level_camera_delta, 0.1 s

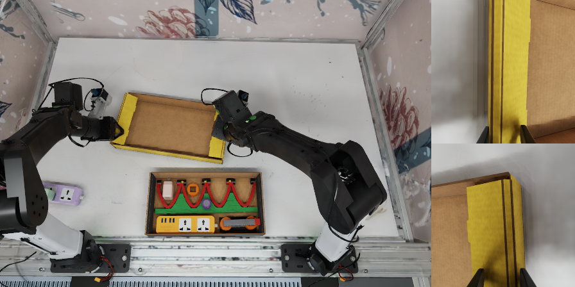R 44 796 373, -22 88 42, 93 32 -19, 33. L -281 806 369, 36 88 30, 93 -34 -11, 27. Camera 847, 2 92 38, 100 -2 0

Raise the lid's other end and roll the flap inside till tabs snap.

R510517484490498470495 L504500500500501499499
